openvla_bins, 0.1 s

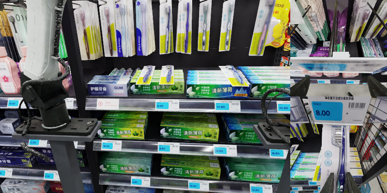R 378 -226 466, 17 -8 98, 98 0 -17, 20. L -394 -273 615, 11 18 98, 99 2 -12, 94. Camera 281, -5 -92 -40

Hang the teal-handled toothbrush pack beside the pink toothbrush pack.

128 128 129 129 128 129 23 128 128 128 128 128 128 255
